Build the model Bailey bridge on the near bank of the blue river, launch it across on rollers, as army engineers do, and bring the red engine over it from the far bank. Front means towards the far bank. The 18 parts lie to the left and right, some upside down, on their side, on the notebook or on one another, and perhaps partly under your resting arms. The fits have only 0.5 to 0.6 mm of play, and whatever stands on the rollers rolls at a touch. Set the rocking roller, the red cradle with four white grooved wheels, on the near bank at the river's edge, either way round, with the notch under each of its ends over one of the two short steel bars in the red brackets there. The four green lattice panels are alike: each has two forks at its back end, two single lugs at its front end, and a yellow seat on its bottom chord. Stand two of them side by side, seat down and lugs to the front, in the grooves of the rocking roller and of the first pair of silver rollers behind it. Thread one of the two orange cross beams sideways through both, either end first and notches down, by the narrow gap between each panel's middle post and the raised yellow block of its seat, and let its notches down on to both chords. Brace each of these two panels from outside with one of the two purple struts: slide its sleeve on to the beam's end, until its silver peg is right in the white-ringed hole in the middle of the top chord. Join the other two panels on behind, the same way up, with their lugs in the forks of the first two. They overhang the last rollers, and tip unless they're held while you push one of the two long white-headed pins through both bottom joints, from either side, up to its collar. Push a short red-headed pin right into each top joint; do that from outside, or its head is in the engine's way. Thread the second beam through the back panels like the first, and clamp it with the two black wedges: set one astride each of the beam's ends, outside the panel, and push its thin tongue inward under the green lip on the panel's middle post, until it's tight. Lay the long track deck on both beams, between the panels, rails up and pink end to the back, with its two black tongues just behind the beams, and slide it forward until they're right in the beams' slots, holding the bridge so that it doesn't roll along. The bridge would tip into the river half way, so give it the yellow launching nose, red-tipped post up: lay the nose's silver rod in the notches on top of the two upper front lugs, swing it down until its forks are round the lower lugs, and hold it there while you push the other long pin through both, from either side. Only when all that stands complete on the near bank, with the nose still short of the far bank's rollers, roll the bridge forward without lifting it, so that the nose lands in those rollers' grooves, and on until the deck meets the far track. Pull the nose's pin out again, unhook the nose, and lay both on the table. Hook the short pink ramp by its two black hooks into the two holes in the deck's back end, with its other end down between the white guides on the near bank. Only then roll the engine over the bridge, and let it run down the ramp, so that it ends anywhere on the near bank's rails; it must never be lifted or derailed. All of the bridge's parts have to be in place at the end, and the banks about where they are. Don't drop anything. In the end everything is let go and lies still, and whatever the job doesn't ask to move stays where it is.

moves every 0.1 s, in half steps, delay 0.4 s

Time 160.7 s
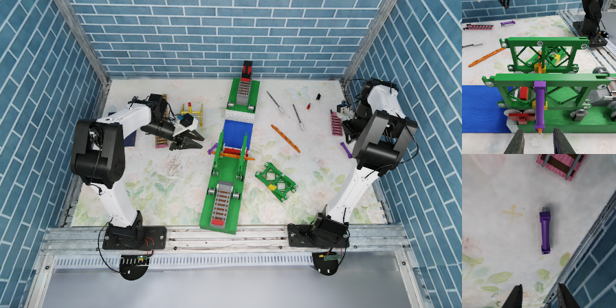C560 R622701379512599490594492532032 L481684363591538485483500401028

R503528521506496513500
R500522521506498510500
R500522518505498512500
R498524515505500512500
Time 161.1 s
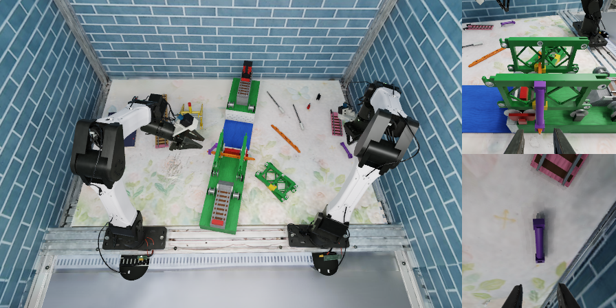C560 R624704380509599491594495535032 L481684363591538485483500401028

R495522515505500512500
R493520514504500510500
R492518512504500510500
R492516512504500510500
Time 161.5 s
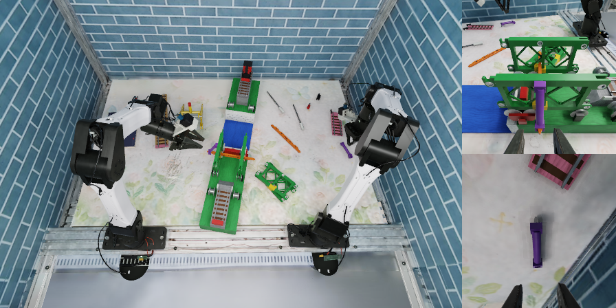C560 R625706380507599491593496536032 L481684363591538485483500401028

R492516512504500510500
R492516512504500510500
R494514511504500507500
R497508508
R498500507
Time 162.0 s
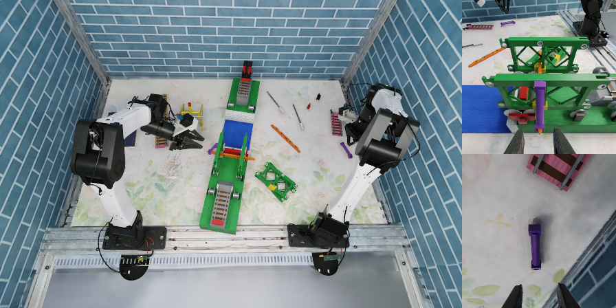C560 R625706380506599492593497536032 L481684363591538485483500401028

hold
hold
hold
hold
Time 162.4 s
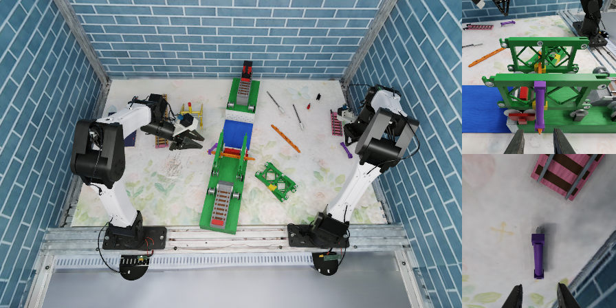C560 R625709382503600493593500536032 L481684363591538485483500401028

R503504503 L498498494492500509509
R504512505502500496500 L495494488483500517508
R501526504 L494482487477500528505
R498540501 L491476484470500539500
R496548493 L492474478469496546500
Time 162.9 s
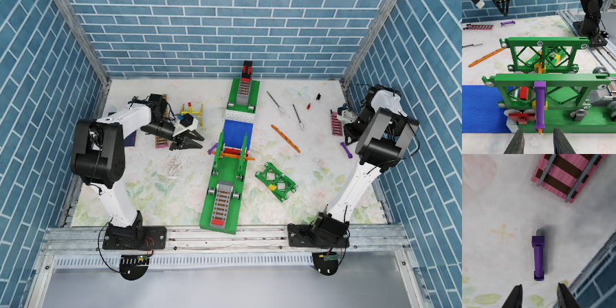C560 R624709382502600494593500536032 L481684363591538485483500401030

R495550491 L493480474465494552500
R496544493 L495486467465488554500
R498538491 L496484469468484557500
R498532491 L496486469473480558500
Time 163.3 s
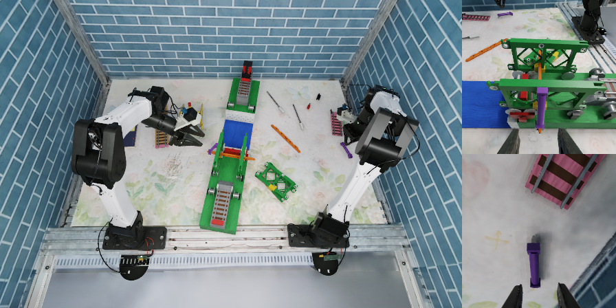C560 R625711383503600496593498536032 L482680364586547482483494402036

R498528491496500501500 L498482470478476559500
R496524490 L501480470483472557500
R497522487494500502500 L500476473489468557500
R497516487 L502476475495464555500
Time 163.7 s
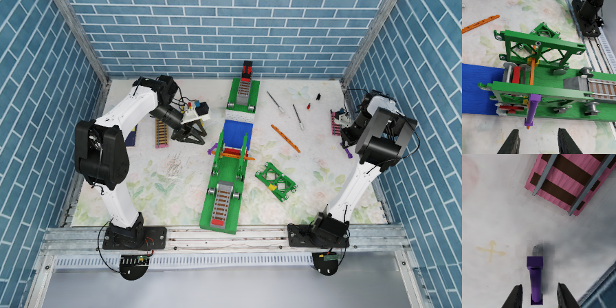C560 R625716383503600496593498536032 L484676362574564478489479403036

R497514487 L502474477501460552500
R494514487 L503474479508456549500
R494514487 L504474483513454545500
R494514487 L508472488517450541500
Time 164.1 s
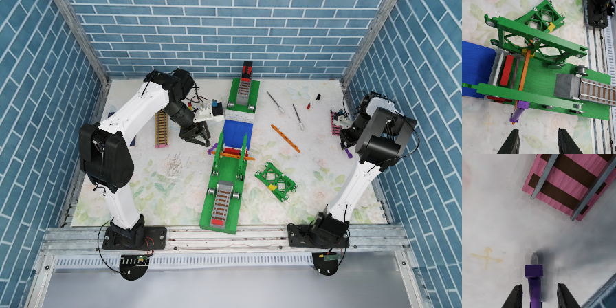C560 R625718383503600496593498536032 L488674358557579478504470405036

R494512490 L510472494523448538500
R496508493 L510474494528444532500
R497504497 L509474495532444528500
L509474498535442522500
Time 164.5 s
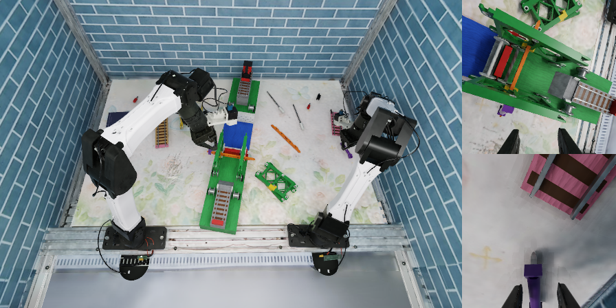C560 R625718382503600496593499536032 L493671353540591486524475406036

L513472502539440517500
L517472507542440508500
L519470510547440502500
L518470511549442495500
